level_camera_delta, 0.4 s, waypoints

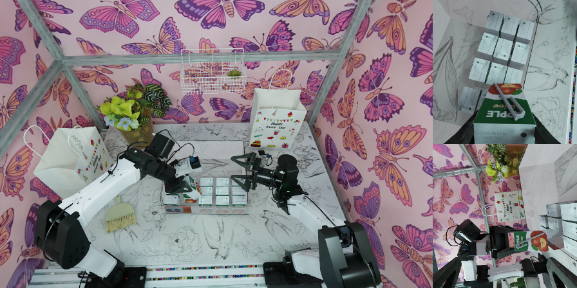R 59 683 434, -93 9 36, 3 99 -17, 92. L -106 727 398, 58 81 8, 22 -6 -97, 50. Camera 919, -1 78 62, 100 1 0

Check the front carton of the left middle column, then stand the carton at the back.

R500502501500500500500 L541462502574567452490
